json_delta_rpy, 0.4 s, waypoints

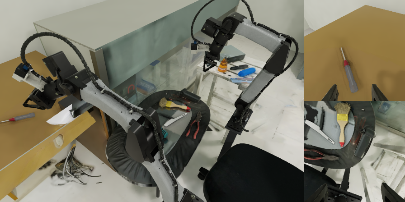R 247 -284 271, 26 12 -96, 40 -92 0, 72. L 567 426 364, 73 56 -40, 61 -79 1, 45. Camera -56 551 795, 46 -58 -67, -79 -61 0

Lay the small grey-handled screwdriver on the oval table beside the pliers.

{"right": {"rotation": {"roll": 0.0, "pitch": -0.1, "yaw": 0.0}}, "left": {"position": {"x": 7.1, "y": 19.5, "z": -13.2}, "rotation": {"roll": 0.3, "pitch": 1.3, "yaw": 5.3}, "grip": 0.47}}
